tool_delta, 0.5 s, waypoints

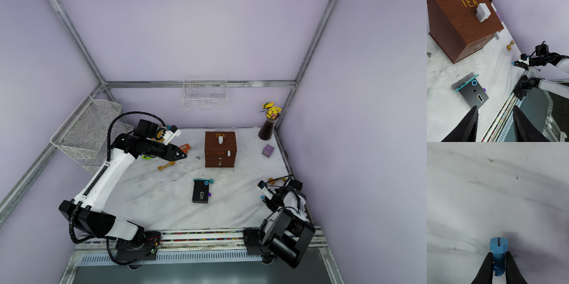R 288 868 291, -30 90 33, 71 -2 70, 13. L -139 586 394, 77 62 16, 60 -59 -54, 41. Camera 904, 0 78 63, 100 0 0

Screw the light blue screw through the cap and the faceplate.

R694421455485530449494 L500500500500500500501
